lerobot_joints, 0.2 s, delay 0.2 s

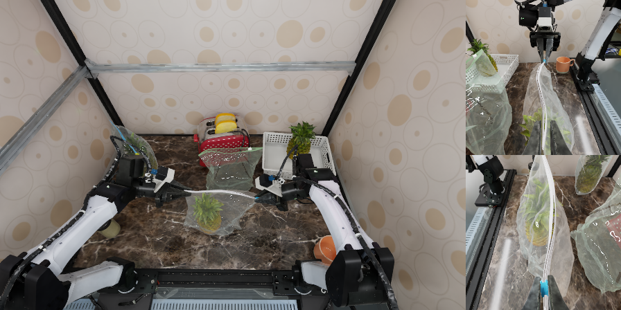R joints 5 73 61 -66 -55 -79, 219 -153 231, 4 83 -55, 100 -3 3, 8. L joints -14 67 50 -25 70 41, 218 85 278, 1 -97 -23, -100 0 -3, 10. Camera -121 -71 878, 64 1 -77, 1 -100 -1
{"right_j1.pos": 4.9, "right_j2.pos": 73.0, "right_j3.pos": 61.3, "right_j4.pos": -66.2, "right_j5.pos": -54.8, "right_j6.pos": -78.8, "right_grip.pos": 9, "left_j1.pos": -14.4, "left_j2.pos": 66.7, "left_j3.pos": 49.7, "left_j4.pos": -24.6, "left_j5.pos": 69.6, "left_j6.pos": 41.3, "left_grip.pos": 11}

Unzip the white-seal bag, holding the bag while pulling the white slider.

{"right_j1.pos": 3.0, "right_j2.pos": 73.9, "right_j3.pos": 61.3, "right_j4.pos": -71.4, "right_j5.pos": -57.1, "right_j6.pos": -81.9, "right_grip.pos": 32, "left_j1.pos": -14.4, "left_j2.pos": 66.8, "left_j3.pos": 49.9, "left_j4.pos": -25.6, "left_j5.pos": 70.3, "left_j6.pos": 40.3, "left_grip.pos": 36}
